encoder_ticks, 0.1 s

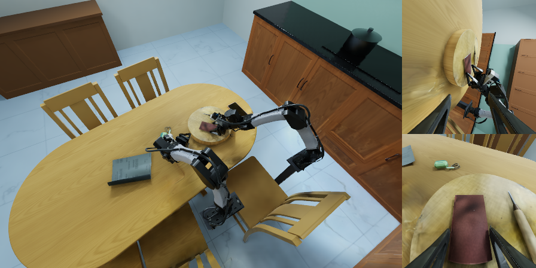R joints 42 132 89 8 1 -1, 458 102 66, 61 54 -57, 67 -74 2, 66. L joints 21 107 70 -33 64 -24, 409 304 147, 47 -78 -42, 23 -34 91, 62. Camera -84 501 1007, 48 -27 -84, -49 -87 0
2523,3548,3058,2135,2055,2035,66,2284,3262,2845,1672,2778,1772,62

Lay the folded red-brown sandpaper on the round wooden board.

2525,3552,3069,2142,2050,2046,61,2284,3262,2845,1672,2778,1772,61
